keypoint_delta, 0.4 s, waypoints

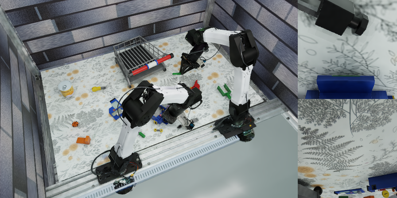R 181 864 815, -48 83 -27, 40 -6 -91, 12. L 92 920 562, -27 94 21, -60 0 -80, 48. Camera 955, 0 81 59, 100 0 0

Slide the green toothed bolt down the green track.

R452469455521508482532513500 L498455483535508533530493509
